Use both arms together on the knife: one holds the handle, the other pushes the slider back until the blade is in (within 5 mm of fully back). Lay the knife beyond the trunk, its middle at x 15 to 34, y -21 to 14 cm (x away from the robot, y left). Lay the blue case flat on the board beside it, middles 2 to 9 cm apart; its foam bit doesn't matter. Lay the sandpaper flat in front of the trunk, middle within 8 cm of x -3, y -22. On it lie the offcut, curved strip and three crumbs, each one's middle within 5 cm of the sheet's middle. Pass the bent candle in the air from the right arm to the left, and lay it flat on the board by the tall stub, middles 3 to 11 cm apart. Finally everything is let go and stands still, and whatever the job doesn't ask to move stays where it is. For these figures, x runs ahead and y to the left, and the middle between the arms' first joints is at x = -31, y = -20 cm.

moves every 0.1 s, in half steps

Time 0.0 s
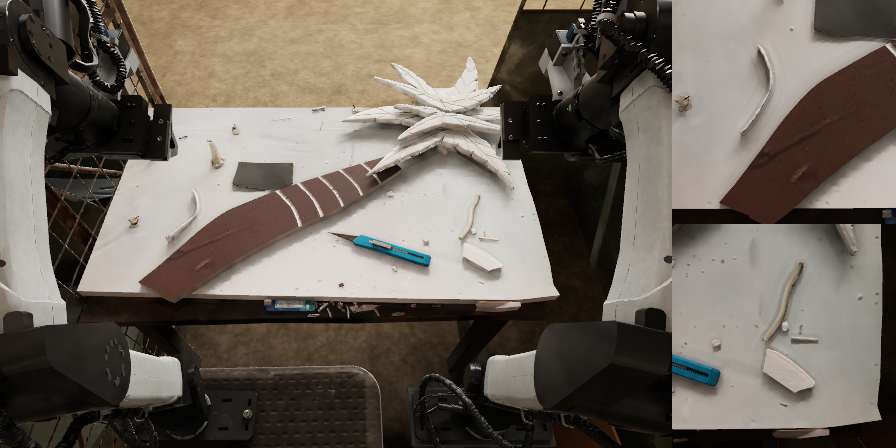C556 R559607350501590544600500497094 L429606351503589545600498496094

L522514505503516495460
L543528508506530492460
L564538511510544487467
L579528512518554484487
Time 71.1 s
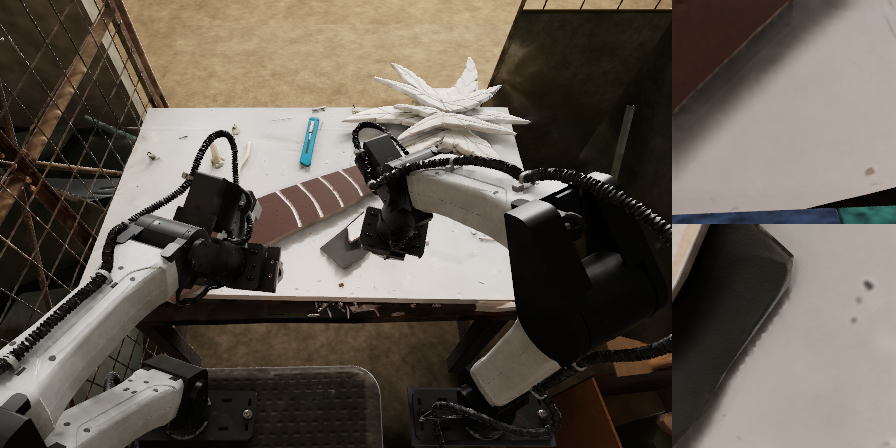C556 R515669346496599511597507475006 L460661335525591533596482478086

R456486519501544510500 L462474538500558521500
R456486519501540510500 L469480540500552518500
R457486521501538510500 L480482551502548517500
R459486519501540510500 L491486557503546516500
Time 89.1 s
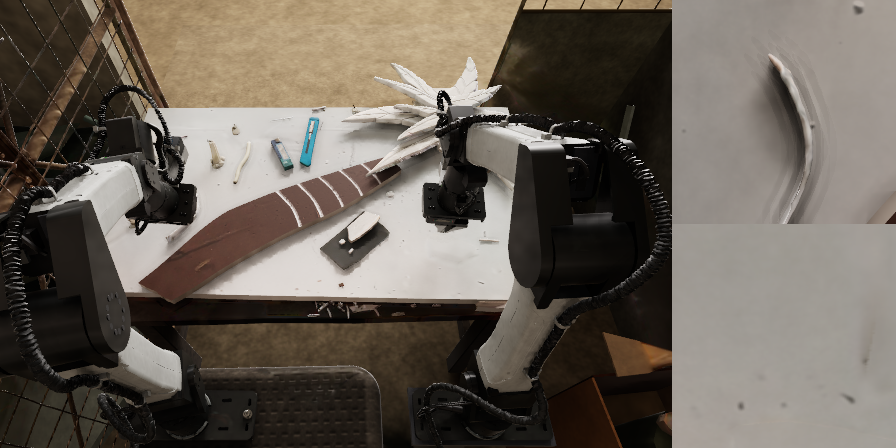C556 R542672361501600505599499488009 L423665368500590544600504493026

R413466482508548509500
R412466480506548510500
R412466480508548512500
R413466482508546512500
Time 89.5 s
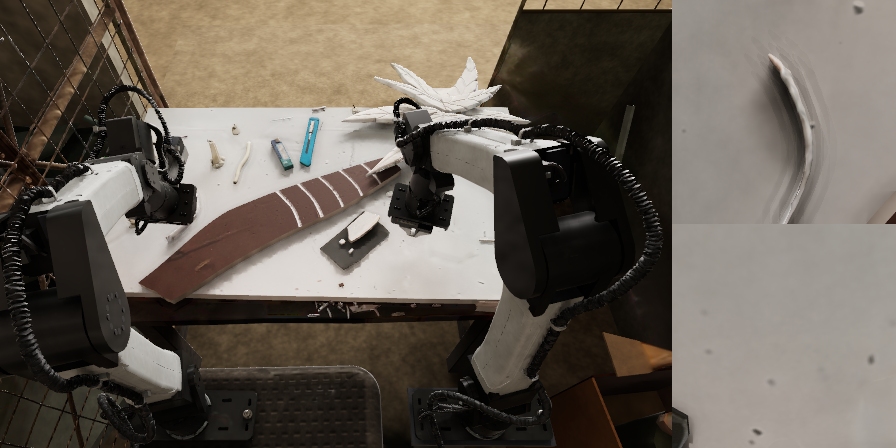C556 R527672359500600505595501470009 L423665368500590544600504493026

R412464483506546513500
R409464486506548513500
R409464489507548515500
R407464493507548515500 L502510511496500498500
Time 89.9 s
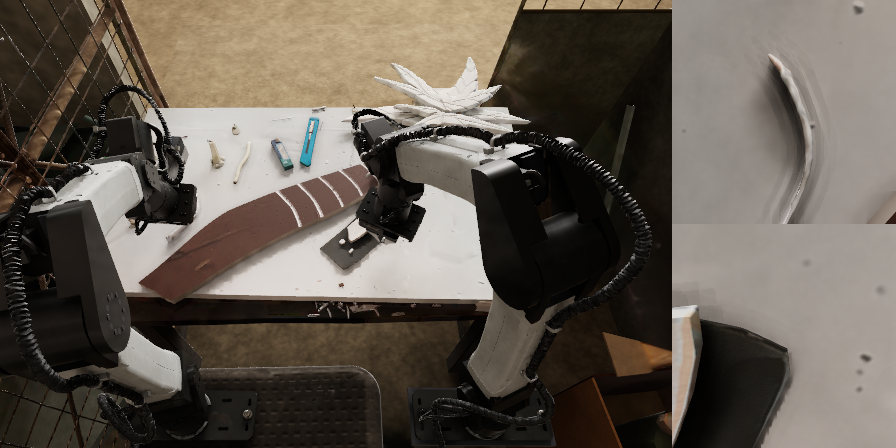C556 R514671355498600506588504453009 L423665368500590544600504493026

R404466495507548515500 L505520522493500498500
R407468498506546513500 L506530532490502498500
R408484497502544511500 L509538548488502495500
R411498497499544508500 L509538560488502495500
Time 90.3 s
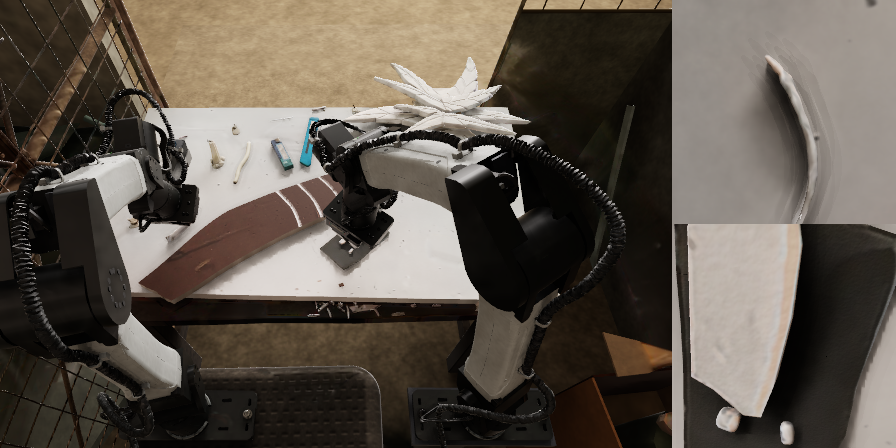C556 R500671353496600506578507438009 L423670371501592539600502492026

R439502500498534504500 L513540552488502495500
R463498503500524503500 L513544534486500496500
R485488507503516503500 L510532518489500496500
R491482511503510503500 L507518515495498497500
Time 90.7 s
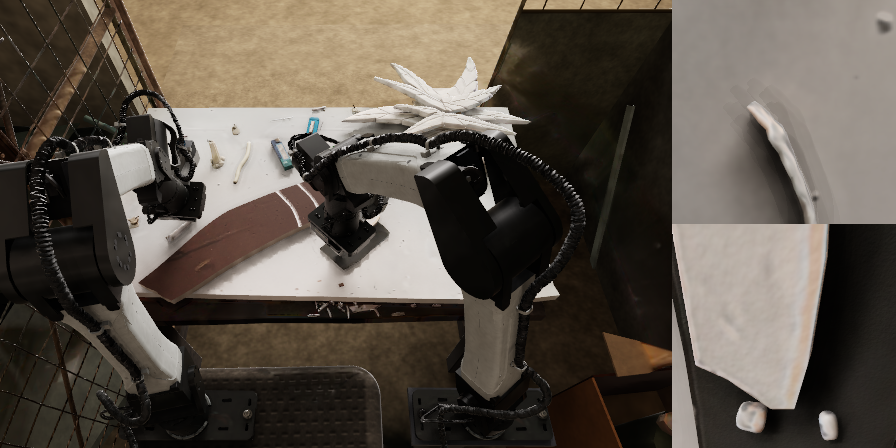C556 R495675352498600503571504430009 L423675374503594533600500491026

R491478511504506505514 L507506515497498497495
R491476511505504503511 L507504515499498498495
R491474508505502503506 L507504515499498498495
R491474508505502503500 L506504513499500498495
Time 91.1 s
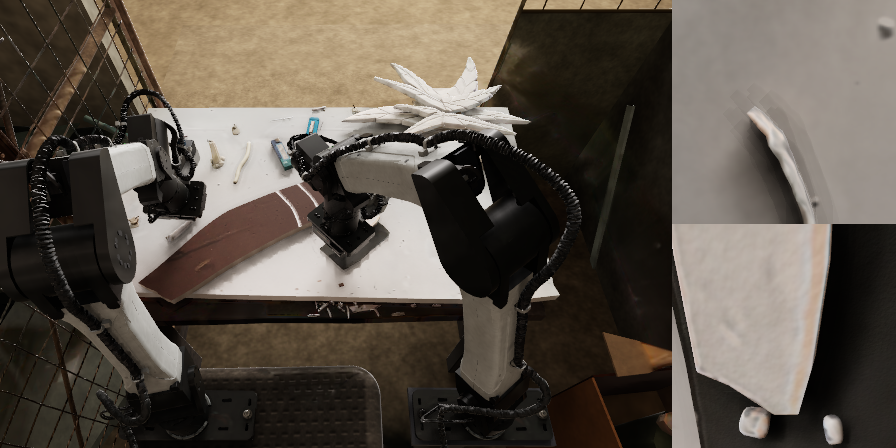C556 R495675352498600503570504429020 L424675375503594534600500492019

R491474508505502503500 L505504512499500498495
R494476505 L504506505497500500495
R497482500 L503504500497500500495
R500486497 L502502499497500500495
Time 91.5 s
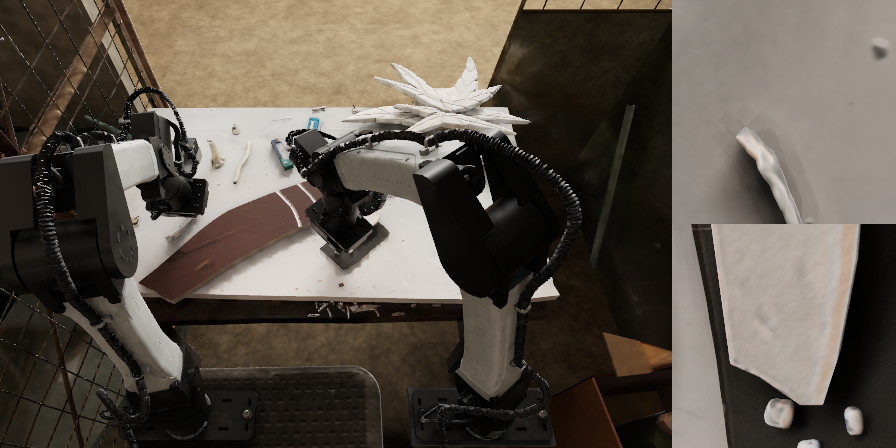C556 R494674354497600505569506428020 L424676376503594533600499492013

R502486496 L500502497499500498495
R502486496 L499502498500500500495
R503488497 L500502497500500500495
R502492499 L499502498500500500495
